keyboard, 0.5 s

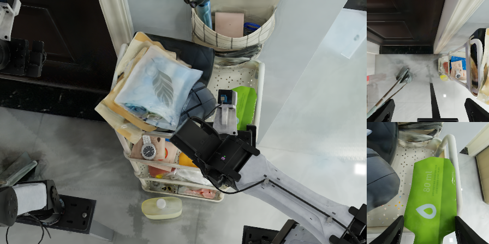R 112 907 294, 28 71 64, 96 -24 -15, 68. L -329 768 404, 6 89 45, 99 1 -15, 94. Camera 1299, 0 95 32, 100 0 0

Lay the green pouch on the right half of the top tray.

R> d2 f18 w7 x7
